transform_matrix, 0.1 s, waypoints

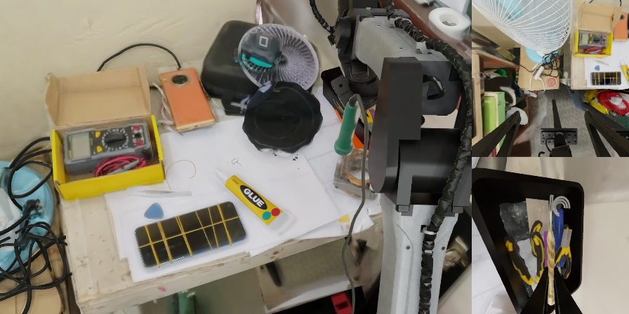R 469 -422 59, 20 -44 -87, 0 -89 45, 9. L 278 250 289, 44 0 -90, 2 -100 1, 93. Camera -40 1 688, 58 -19 -79, -30 -95 1
right matrix: 0.980 0.000 0.198 0.469 0.090 -0.892 -0.444 -0.422 0.177 0.453 -0.874 0.059; gripper: 0.009
left matrix: 0.897 0.018 0.442 0.278 0.020 -1.000 -0.001 0.250 0.442 0.010 -0.897 0.289; gripper: 0.093

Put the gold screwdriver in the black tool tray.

right matrix: 0.981 -0.005 0.192 0.467 0.081 -0.897 -0.435 -0.419 0.174 0.443 -0.880 0.038; gripper: 0.000
left matrix: 0.896 0.017 0.443 0.278 0.020 -1.000 -0.002 0.250 0.443 0.010 -0.897 0.289
